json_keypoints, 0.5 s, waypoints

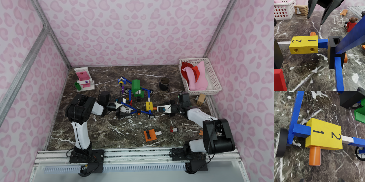R 284 -164 84, 39 69 -61, 85 -2 53, 37. L 290 51 72, -1 -98 -19, -100 1 0, 87. Camera -178 11 986, 55 -1 -83, -2 -100 0
{"right": {"points": [237.2, -247.0, 157.1, 260.1, -163.5, 69.1, 308.8, -164.5, 99.7]}, "left": {"points": [291.9, 169.2, 94.7, 236.8, 52.0, 72.3, 344.0, 50.6, 72.7]}}

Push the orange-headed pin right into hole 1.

{"right": {"points": [234.6, -245.5, 150.1, 254.2, -160.9, 62.5, 304.1, -162.2, 91.3]}, "left": {"points": [292.1, 169.1, 94.8, 237.4, 52.0, 72.4, 343.6, 50.5, 72.7]}}
